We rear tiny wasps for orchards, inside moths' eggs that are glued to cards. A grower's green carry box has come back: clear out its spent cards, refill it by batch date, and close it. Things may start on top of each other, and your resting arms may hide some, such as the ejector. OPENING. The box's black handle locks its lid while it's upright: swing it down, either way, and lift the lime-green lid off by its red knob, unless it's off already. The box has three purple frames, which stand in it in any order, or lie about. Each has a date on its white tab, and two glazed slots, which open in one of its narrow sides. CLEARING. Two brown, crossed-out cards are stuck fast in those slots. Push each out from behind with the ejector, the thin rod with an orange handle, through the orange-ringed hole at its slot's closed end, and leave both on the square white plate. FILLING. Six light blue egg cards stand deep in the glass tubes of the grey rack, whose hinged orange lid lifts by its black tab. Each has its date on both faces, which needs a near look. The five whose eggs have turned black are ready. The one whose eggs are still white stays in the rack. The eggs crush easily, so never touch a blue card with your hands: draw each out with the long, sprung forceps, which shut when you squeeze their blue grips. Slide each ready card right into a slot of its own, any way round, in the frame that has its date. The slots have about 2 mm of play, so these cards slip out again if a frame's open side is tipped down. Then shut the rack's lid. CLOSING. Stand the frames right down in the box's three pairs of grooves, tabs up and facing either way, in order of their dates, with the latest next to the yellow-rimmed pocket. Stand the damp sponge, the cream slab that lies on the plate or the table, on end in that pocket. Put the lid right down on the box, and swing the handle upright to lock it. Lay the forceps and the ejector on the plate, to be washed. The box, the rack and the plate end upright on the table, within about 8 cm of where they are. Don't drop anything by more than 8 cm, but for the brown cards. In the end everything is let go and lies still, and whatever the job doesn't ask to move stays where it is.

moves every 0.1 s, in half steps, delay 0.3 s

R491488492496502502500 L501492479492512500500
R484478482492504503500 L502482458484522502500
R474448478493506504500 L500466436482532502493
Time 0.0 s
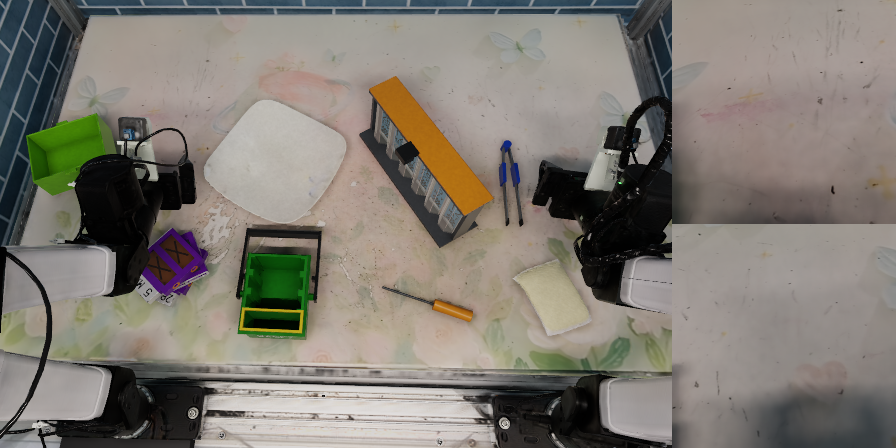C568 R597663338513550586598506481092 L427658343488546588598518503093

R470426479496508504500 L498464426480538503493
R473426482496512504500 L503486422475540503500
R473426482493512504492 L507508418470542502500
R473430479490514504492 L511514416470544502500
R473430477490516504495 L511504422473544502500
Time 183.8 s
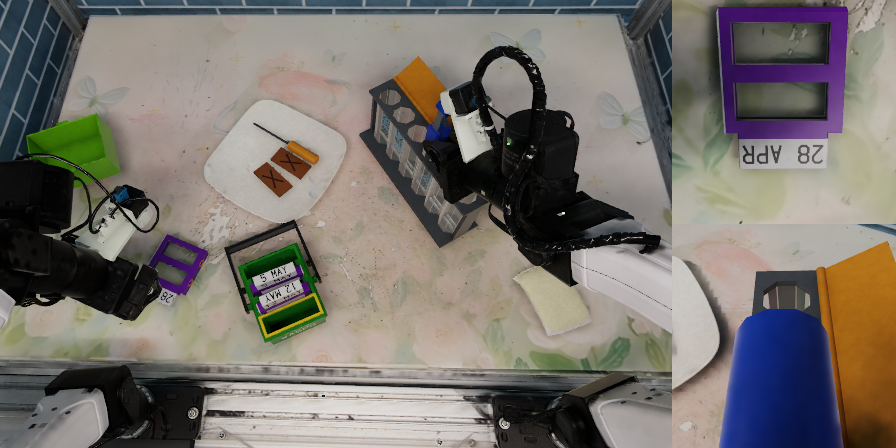C568 R537643340457549576588505547025 L429649291508598517591500459082

hold
hold
hold
hold
L499518507504500501500
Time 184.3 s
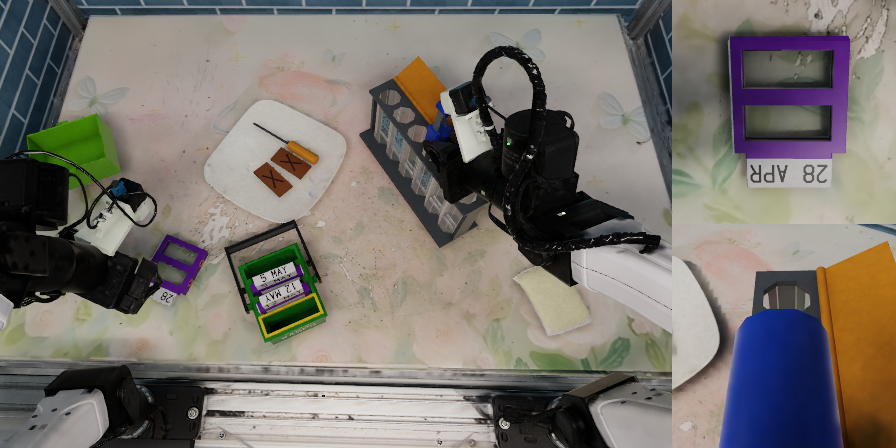C568 R537643340457549576588505547025 L430648293509597522591500459082

L499536516508500500500
L497556514511500500500
L499560516513500498500
L499558516513500498500
L499554516511500500500
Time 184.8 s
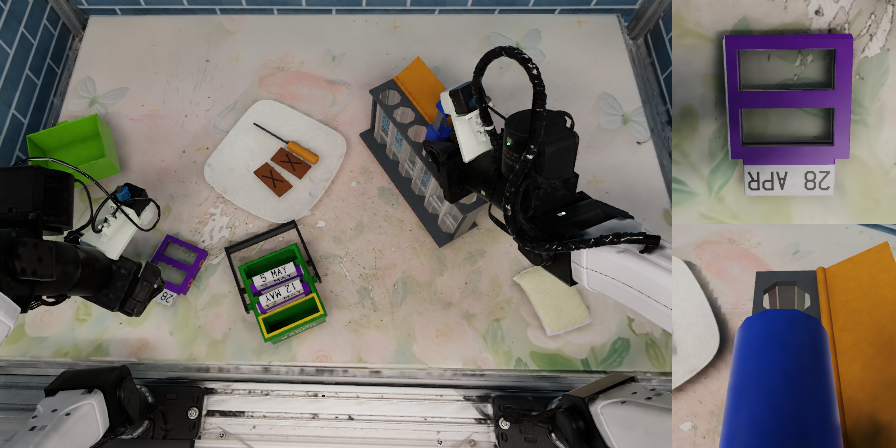C568 R537643340457549576588505547025 L430654292509597522591501458082

L498546517510500501500
L498540517508500500500
L498536517
L499538516
L500534506500502500500
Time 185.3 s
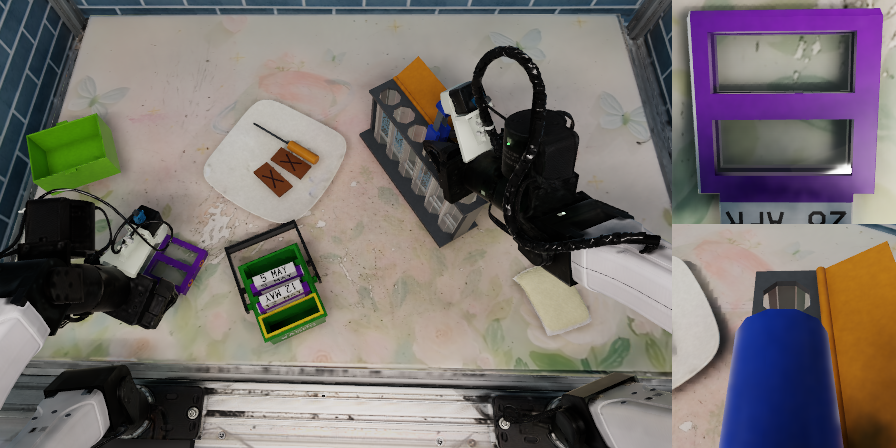C568 R537643340457549576588505547025 L429666291510596525591501458082

L500532500497500500500
L500518503
L500510503
L500502506
hold
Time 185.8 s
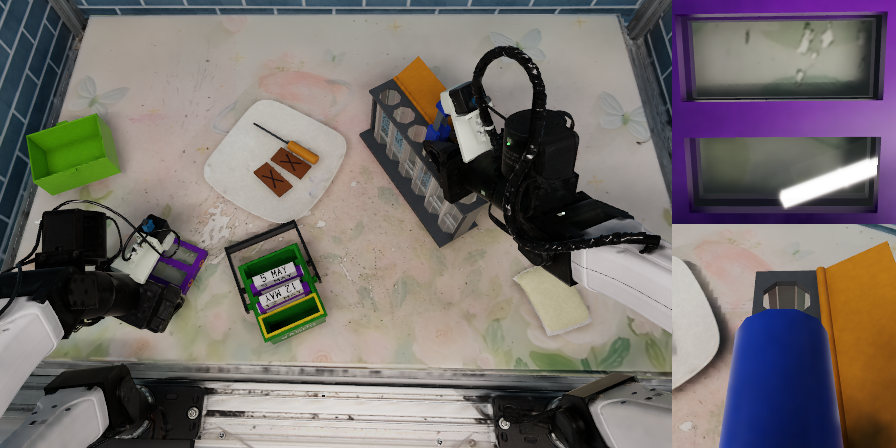C568 R537643340457549576588505547025 L429673291510597523591500458082

hold
hold
hold
hold
L500500500500500500460
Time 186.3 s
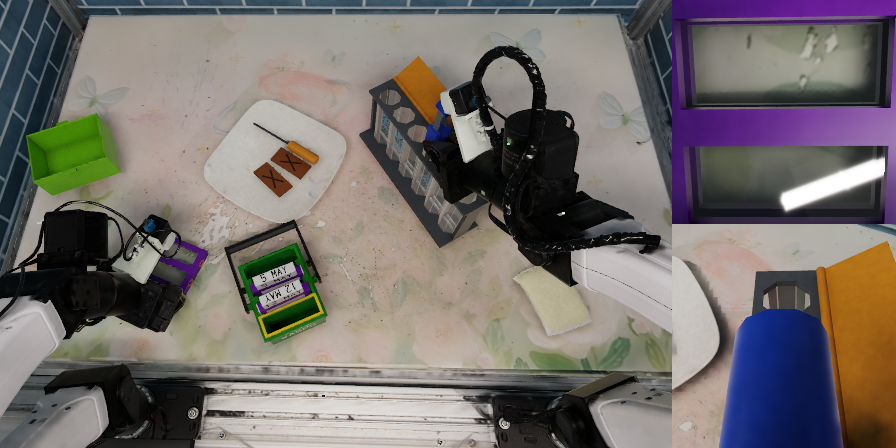C568 R537643340457549576588505547025 L429673292510596524591501458082

L500500500500500500460
L500500500500500500460
L500500500500500500460
L500500500500500500460
L500500500500500500460
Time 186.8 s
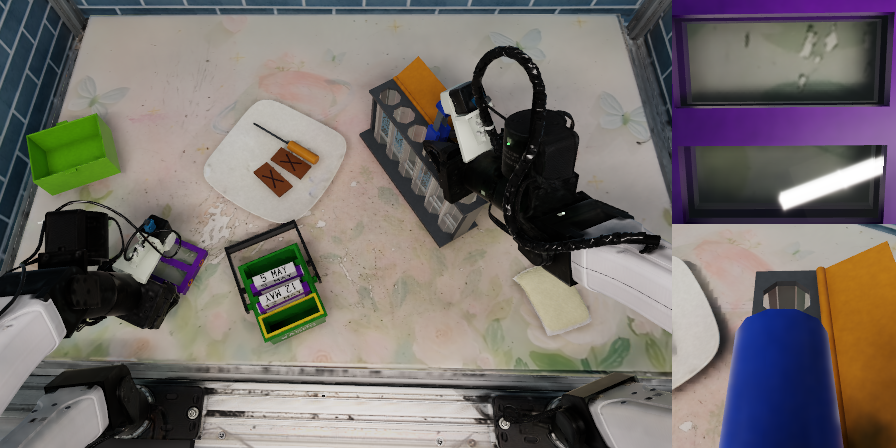C568 R537643340457549576588505547025 L429674291510597524591501458060

L500486500500504500490
L501472499499508501490
L500468523501522501490
L497466550507534501490
L493474574510546501490
L492480584510552501490
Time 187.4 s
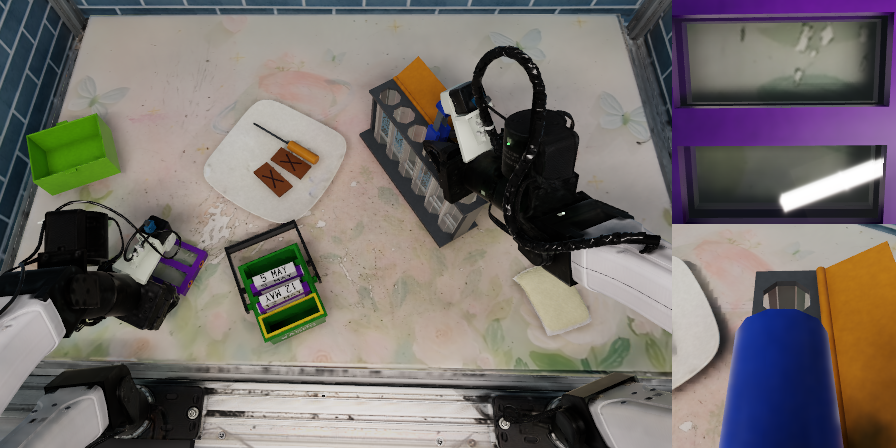C568 R537643340457549576588505547025 L429672291511597522590500456060

L496482571511542500490
L497480569513538498490
L497482561513532498490
L496484560510530498490
L497484550510524498490
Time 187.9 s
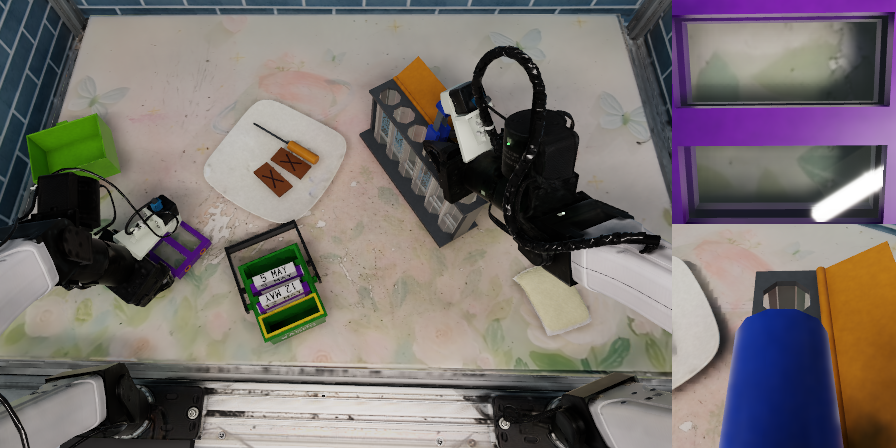C568 R537643340457549576588505547025 L427671301515597518578500437060

L498488542508518497490
L499492535508512497490
L499496533506508497490
L501492528508506497490
L502494524507504496490
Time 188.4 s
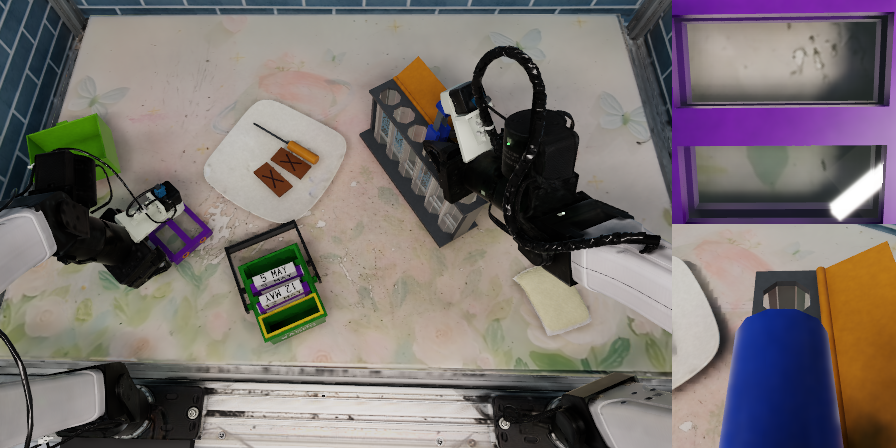C568 R537643340457549576588505547025 L426672307516597517570501429060

L502496518506504497490
L503502514
L503504511
L502502510
L500502506
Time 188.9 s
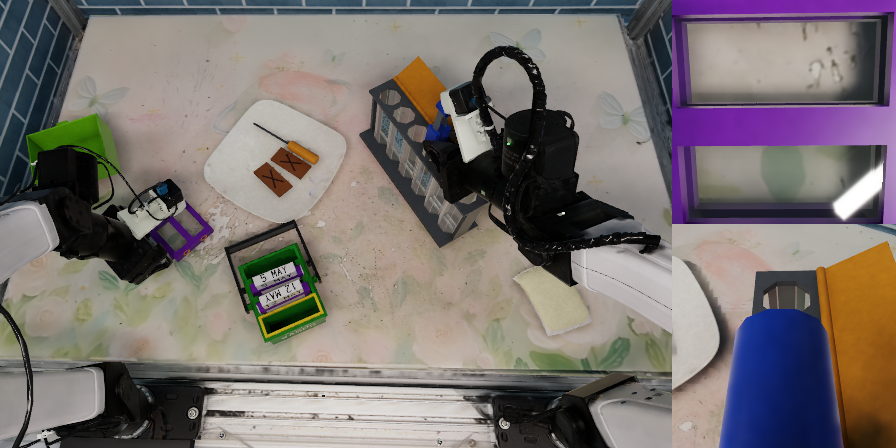C568 R537643340457549576588505547025 L426673309517597518569501428060

hold
hold
hold
hold
L500500500499500499523
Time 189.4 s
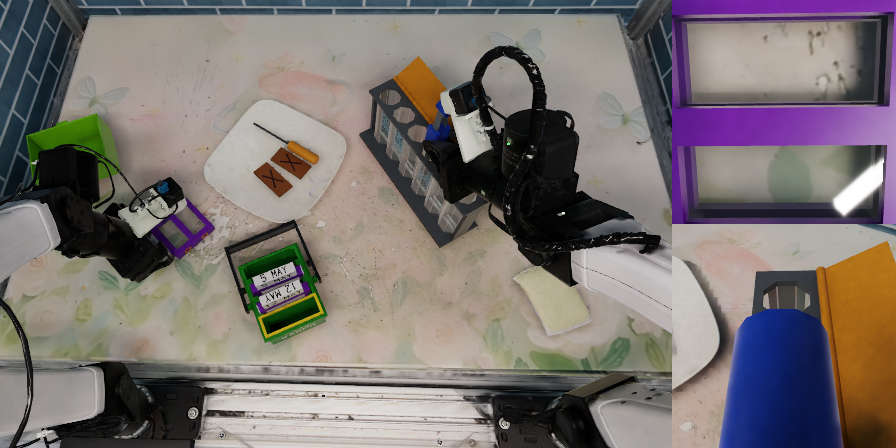C568 R537643340457549576588505547025 L426673310518597519569502428060

L500500500499500499523
L500500500499500499521
hold
L501496501
L501496501
L501496501
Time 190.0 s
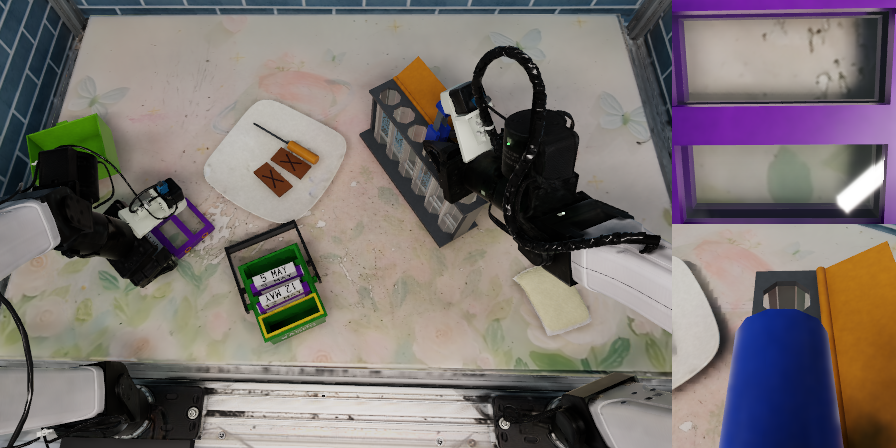C568 R537643340457549576588505547025 L426674310518597518569501427081

L506480500501502496500
L511466500504504493500
L511462505515506484500
L510462513528506477500
L509470511535506470500
L514480505538508467500
L517484500539510465500
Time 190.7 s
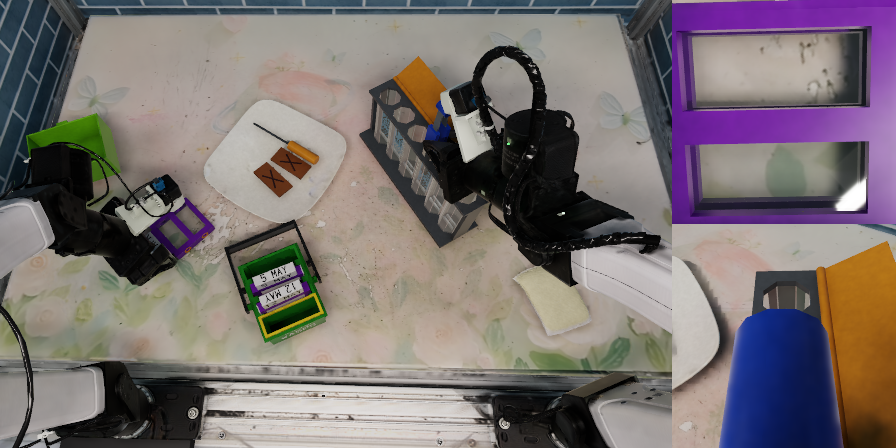C568 R537643340457549576588505547025 L426669311524594523568501427081

L516482504542510465500
L514480508543508467500
L514480508543508467500
L514482508542510468500
L514482508540510469500
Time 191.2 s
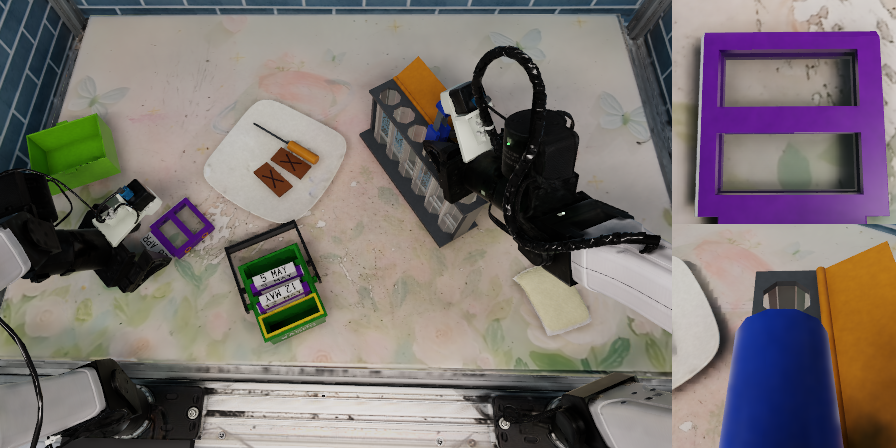C568 R537643340457549576588505547025 L425668310541582540569500428081

L516488504540510469500
L517488500539508468500
L514492497532506472500
L514494497525504477500
L513498495519502480500
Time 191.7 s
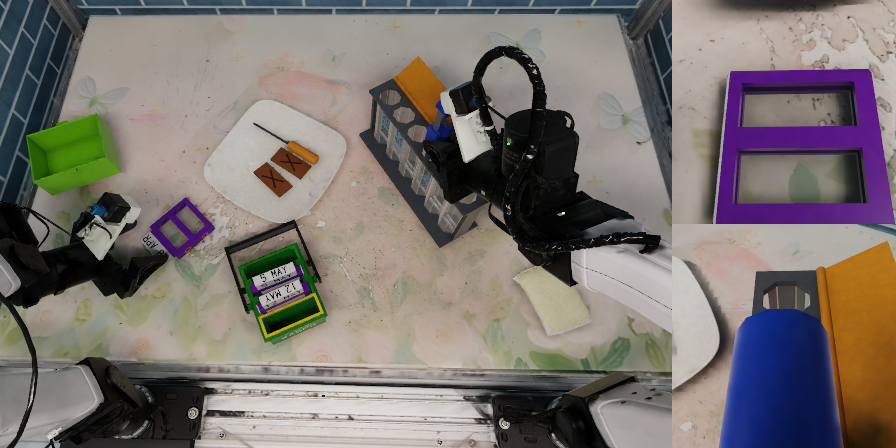C568 R537643340457549576588505547025 L424668309555563555570502428081

L513500493514502483500
L513498493510502487500
L514494494508504491500
L515492495507504493500
L515496493504502493500
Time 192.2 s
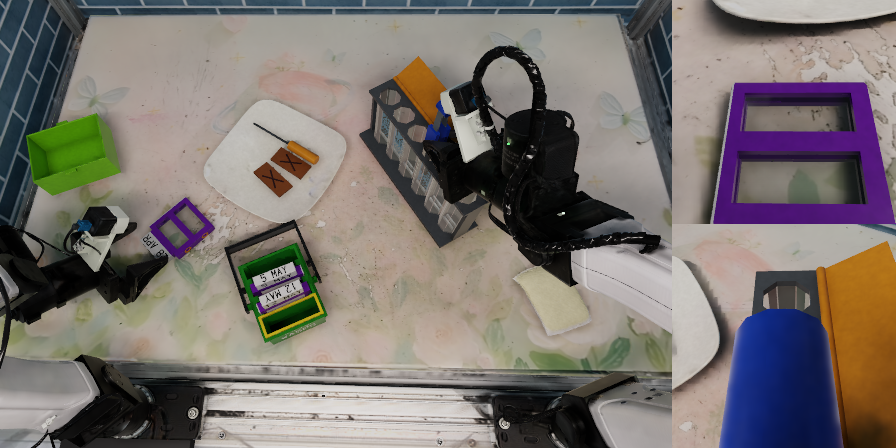C568 R537643340457549576588505547025 L423669309560552560570502429081

L514496494503502491500
L513498493501502493500
L507498496
L506500497
L504500496
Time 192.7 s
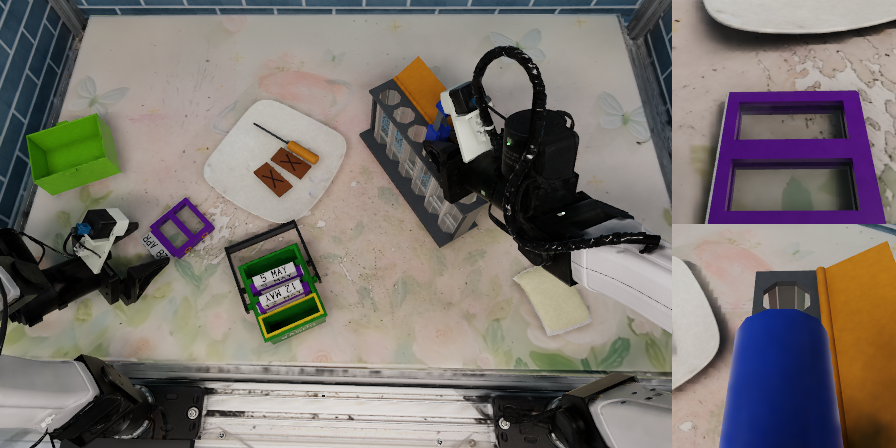C568 R537643340457549576588505547025 L424668309562549561569502428081

hold
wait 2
L499512501501498501500
L497524503
L499532501
L494528506501498501500
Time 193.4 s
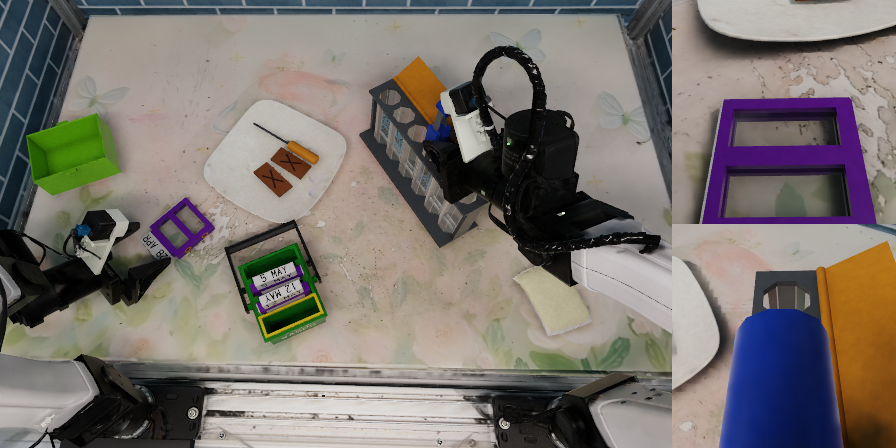C568 R537643340457549576588505547025 L425668308563548561569502428081

L493514507
L492506509
L493500507
L494500506
L496500504
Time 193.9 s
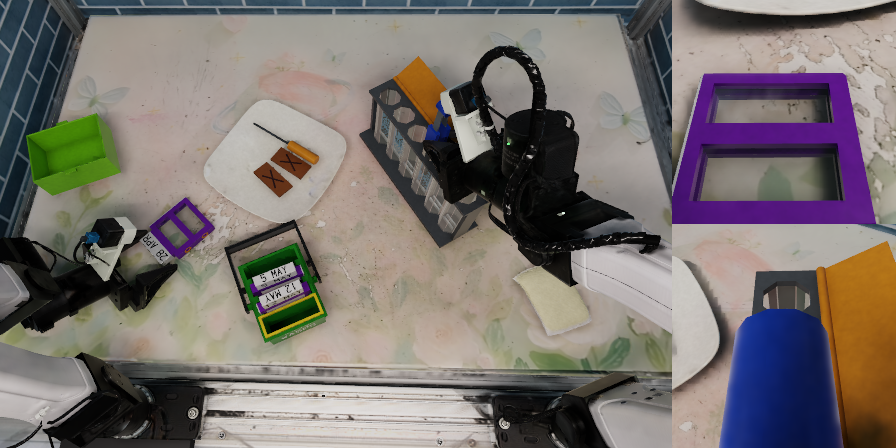C568 R537643340457549576588505547025 L426673308563548561569501428081

L496500504
L496500504499498499460
L497500503499498499460
L499500501499498499460
L497502500499500499460
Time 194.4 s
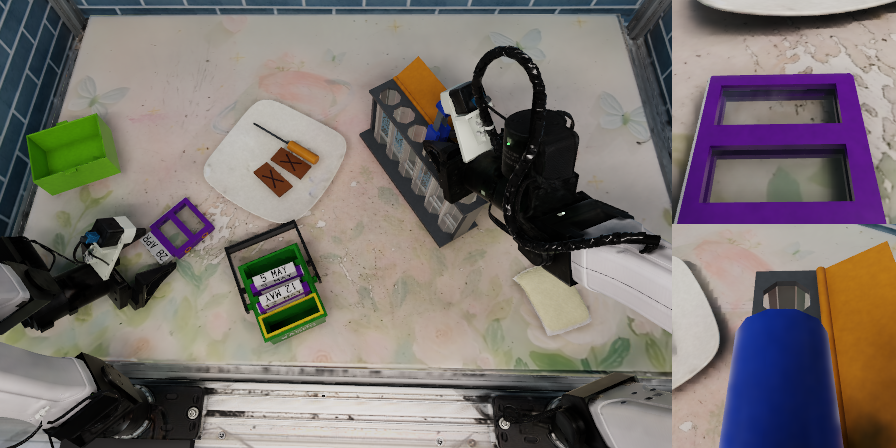C568 R537643340457549576588505547025 L425673308562548561569502428064

L497502500500500500460
L497502500499500501460
hold
hold
hold
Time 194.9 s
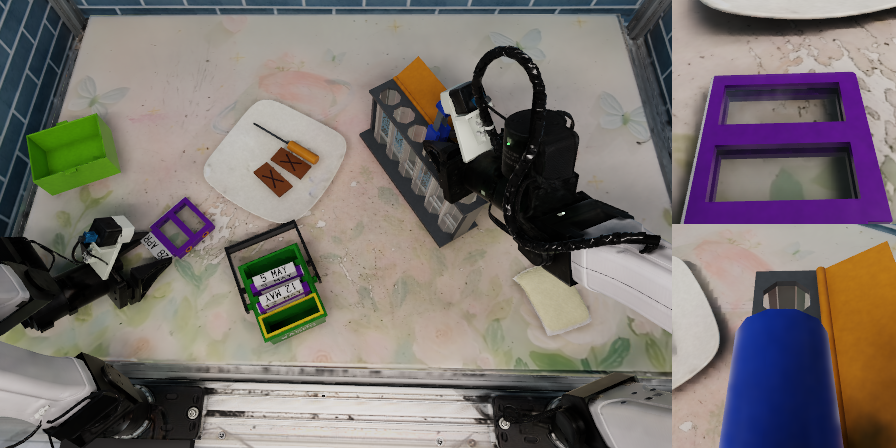C568 R537643340457549576588505547025 L425673308563547562570501428060

hold
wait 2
L501480499499500501490
L504460496497500500490
R500500500500500500493 L504436498500502500490
R500500500500500500493 L506422506507502498490
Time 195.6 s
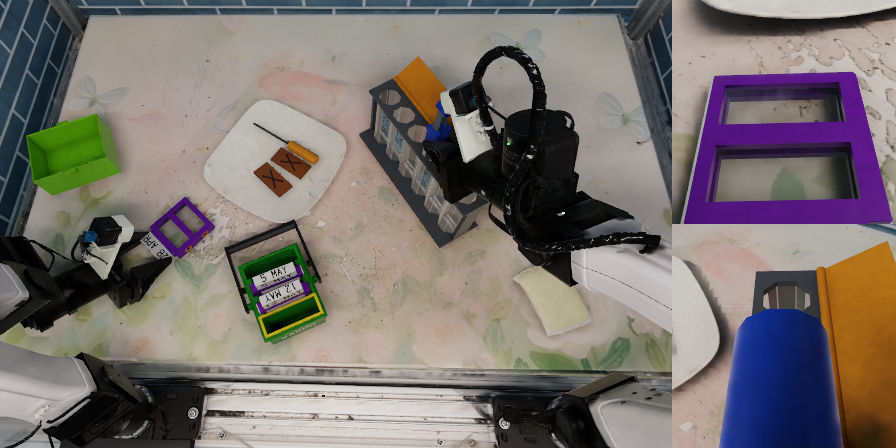C568 R537643340457549576588505547025 L425673308563548562570501429060

R500500500500500500495 L521428512518510498490
L540440516528516497490
L556448523537524496490
L563446527547528495490
R501490496503500500500 L566444530552530495490
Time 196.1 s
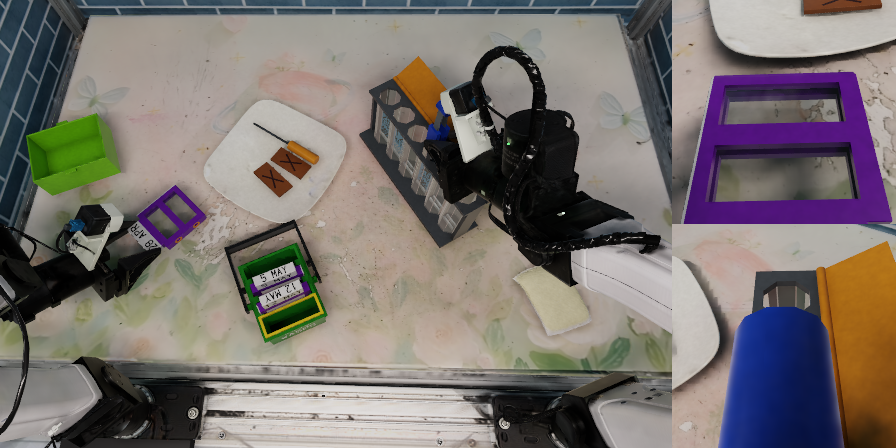C568 R537643340457549576588505547021 L425662310561549562568509427060

R504480493 L567440531556530496490
R504468490 L566438533559530496490
R504456490 L566436533561532497490
R504444490 L563436533562534499490
R503438494 L563440530562534499490
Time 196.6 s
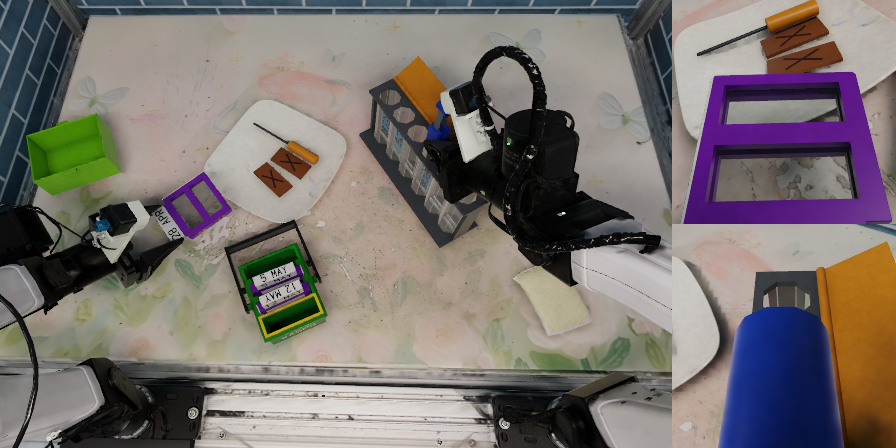C568 R537642339457549576588505547021 L437658314570537561554527421060

R501432496 L563440527564534500490
R501432496 L564440523565534501490
R501434496 L564438523567534503490
R501434493 L564438520568534504490
R501434493 L561440523568534504490
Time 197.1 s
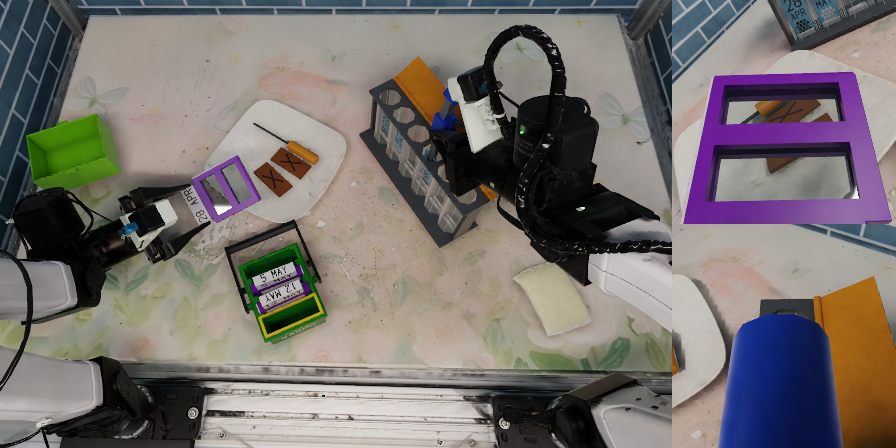C568 R537633339457548577588505547021 L448655319581522555540549422060

R503432491 L560440524568534504490
R503432491 L560446521565534504490
R503434489 L561450517562534504490
R500432486500498497500 L561456514562534504490
R498428484498496496500 L560464513561532506490
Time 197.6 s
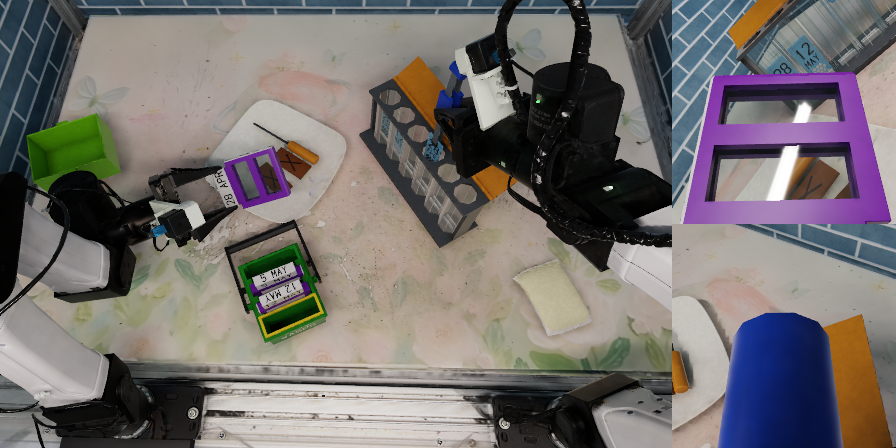C568 R537622340457548576588505547021 L459651325590509543524572435060

R480422481500488497500 L557470510558530506490
R464418477500480497500 L555474509555528506490
R461438474500478497500 L540478505545522505490
R456452474498476496500 L541484506545522505490
R451466476497474494500 L547486509548524505490
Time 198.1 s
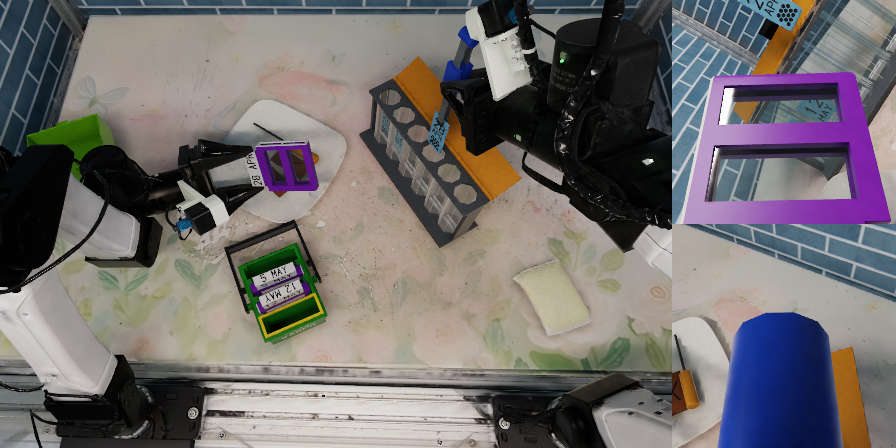C568 R535608340455547576587505548021 L470647330597501526511589455060

R446470476496472493500 L554490513548528505490
R443468473498470493500 L555494514548528505490
R436464469500464494500 L545500510540524505490
R426462465501460496500 L537506508533518504490
R434466467501462496500 L527508501523514502490
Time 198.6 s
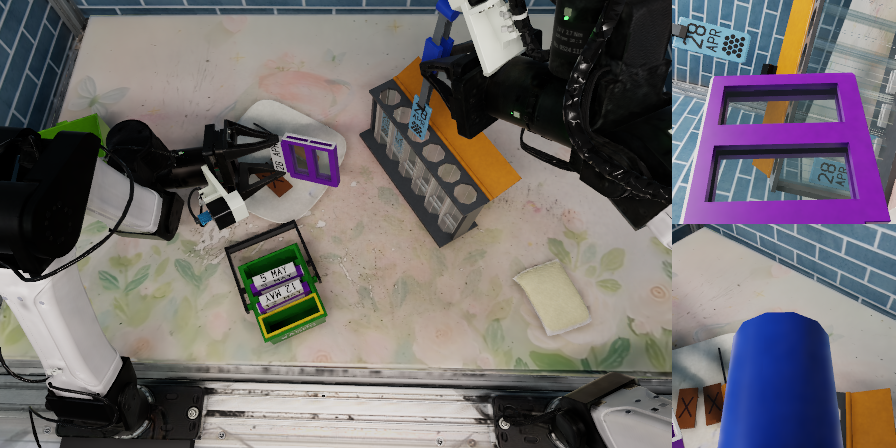C568 R526599337445546569580504560021 L479645334599499510503598481060

R429470468503462497500 L527508504523514502490
R430474469503462497500 L528504505523514502490
R443480473503470497500 L524500504520512502490
R449490476504474498500 L516502498513508501490
R454500478504476498500 L507506496504506501490
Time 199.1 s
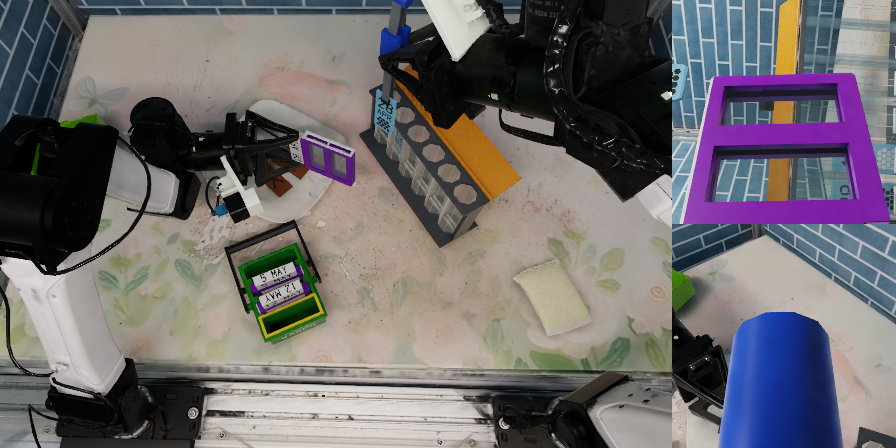C568 R513593334432545557566503575021 L485646337600500501500600497060

R464498482504482498500 L504502496
R474504489506486500500 L504500496
R484504493509490503500 L504498496
R489502495509492503500 L504498496
R491514492504494501500 L503498497
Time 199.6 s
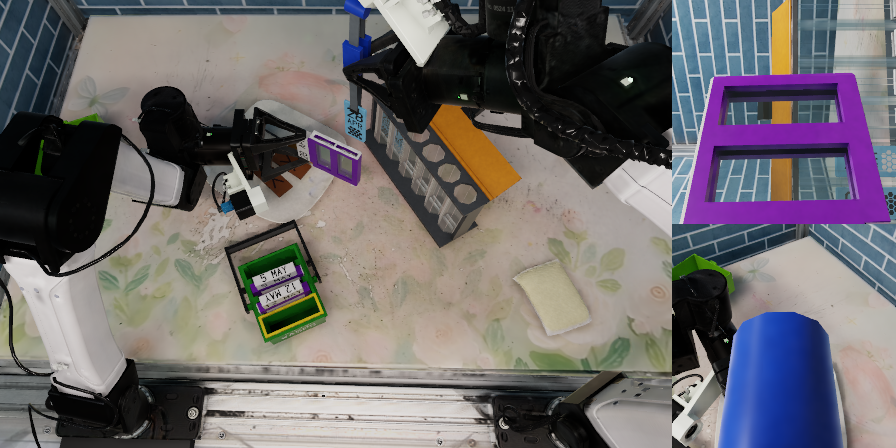C568 R506595332427547549557503582021 L486646338600501498499600501060

R494512489503494500500
R495514487
R495514487
R497512486501496499500
R497506486
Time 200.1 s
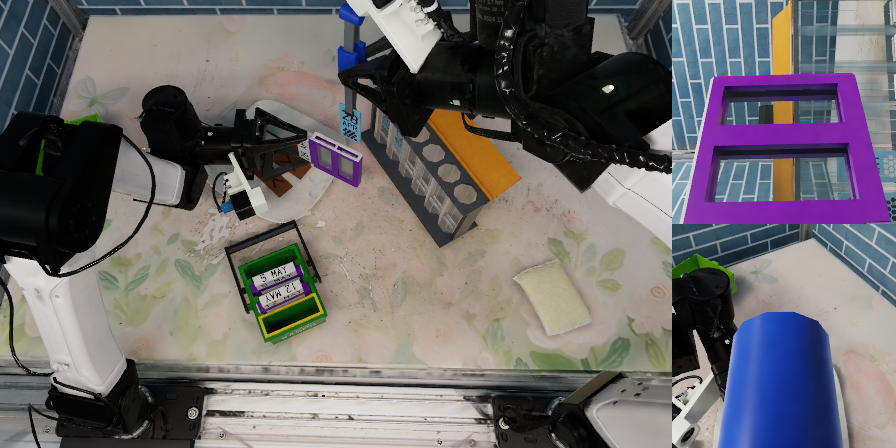C568 R505597333426546549556503583021 L487646337600501497499600502060

R498498487
R498498487
R497494486
R498494487504496501500
R497492486504496501500
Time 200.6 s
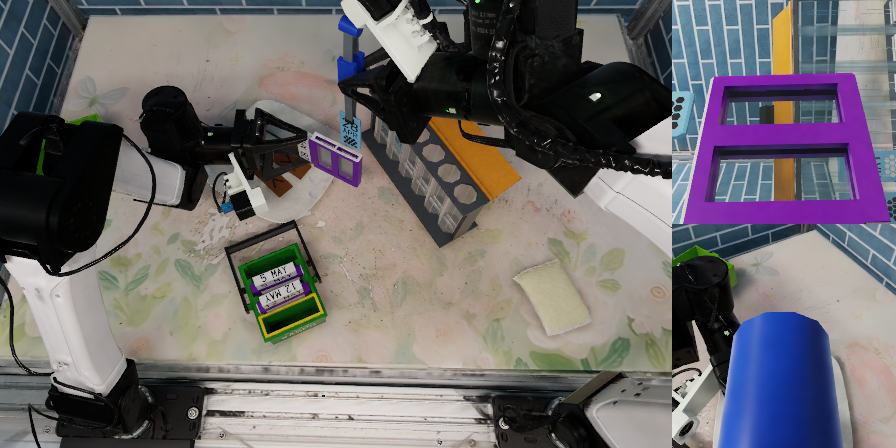C568 R505600333426547548556503583021 L487646337600500497500600503060

R497494486
R498490487
R500488489
R500490494
R500496497
hold
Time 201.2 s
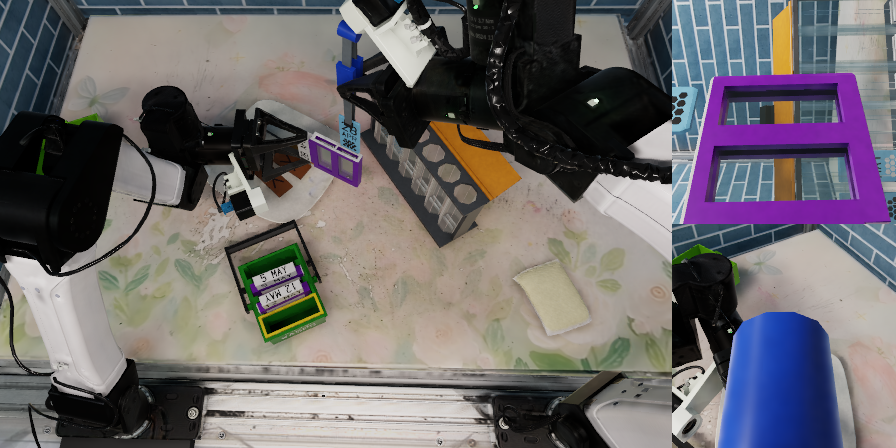C568 R505600332425546548555502583021 L487646337600500497500600503060

R499504499
R500504500
R500506500
R500504500
R500504500
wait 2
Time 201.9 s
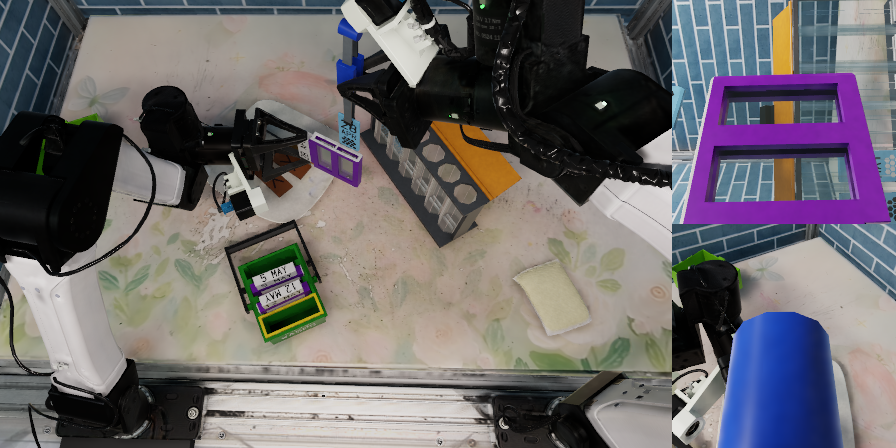C568 R505599331425545548554502584021 L487646337600500497500600502060

R500500503500498503500
R499496501502498504500
R501498501
R506498503502500504500
R507496504
R506494503
R506488503
R506488503
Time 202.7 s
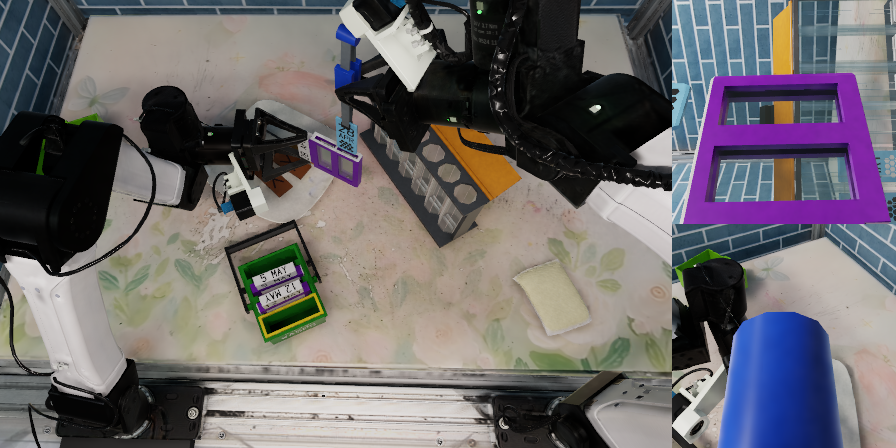C568 R504601330423545546553503585021 L487646337600500497500600502060

R506496506
R504502507499502501500
R502508510
R500512511496502499500
R499518513
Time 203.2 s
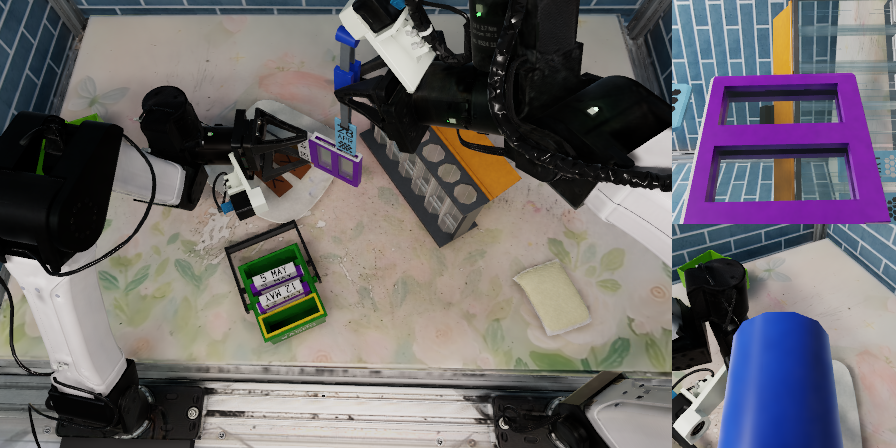C568 R504601330423544546553503585021 L487646337600500497500600502060

R497524514493502499500
R498528517491502497500
R496534518491502497500
R496536518491502497500
R496534518494502497500
R498536517
R497542514497502500500
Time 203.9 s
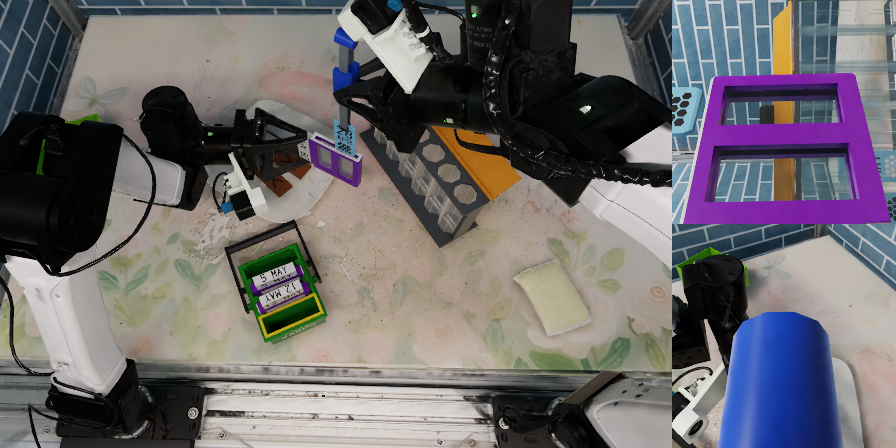C568 R503602331423545546552503585021 L487646337600500497500600502060

R500550511
R500554508
R502544507497502500500
R502536507
R502528507
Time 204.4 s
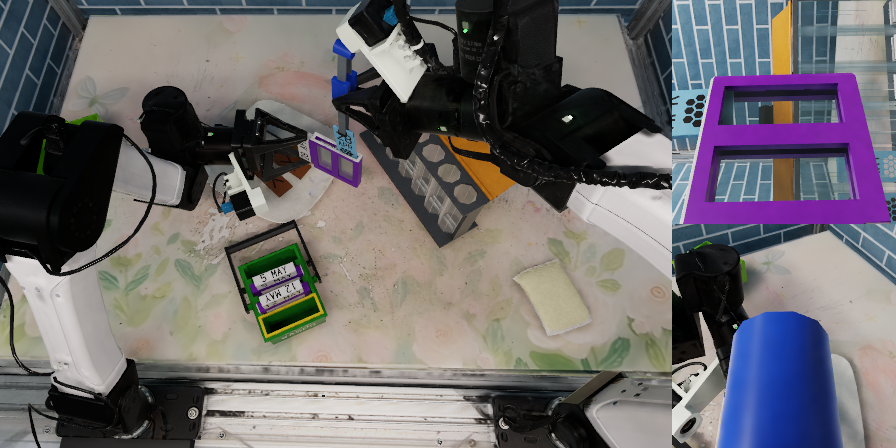C568 R503608332423545546553503585021 L487646337600500497500600502060

R500522506
R502520504
R503524503
R503526500
R503524500
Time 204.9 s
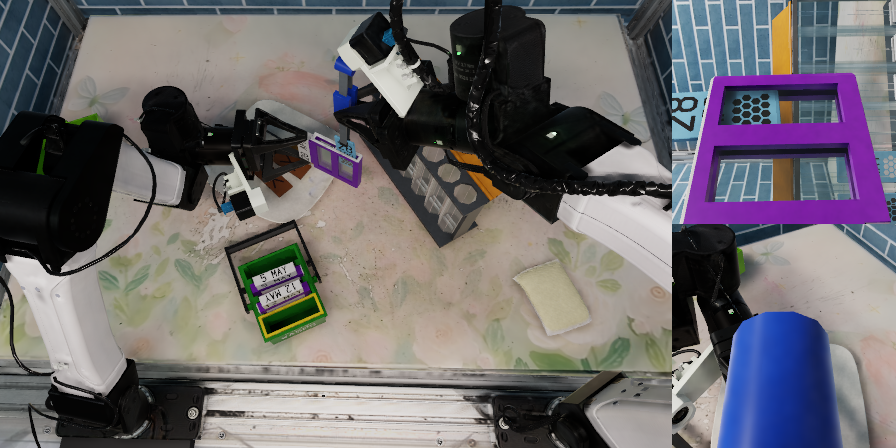C568 R503613332423544546553503585021 L487646337600500497500600502060

R503516500
R501510501
R501506501
R501506501
R501506501
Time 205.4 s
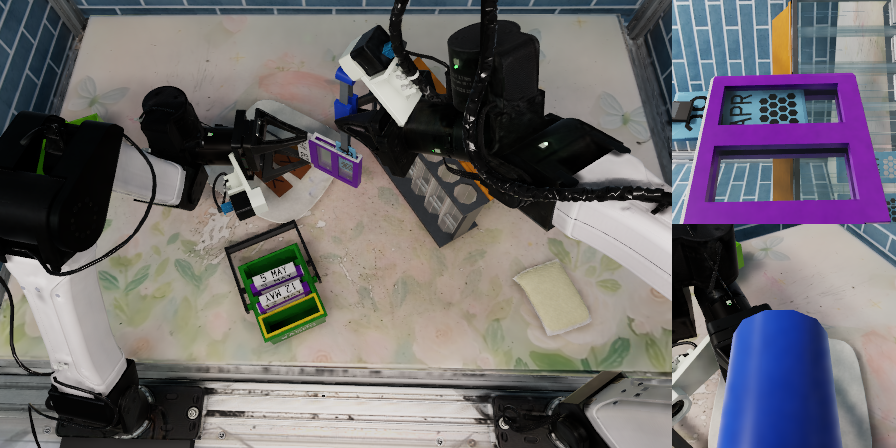C568 R503616332423544546553503585021 L487646337600500497500600502060

R501506501
R501506501
R501506501
R501506501
R501506501
R501504501
hold
hold
R500504500499500499504
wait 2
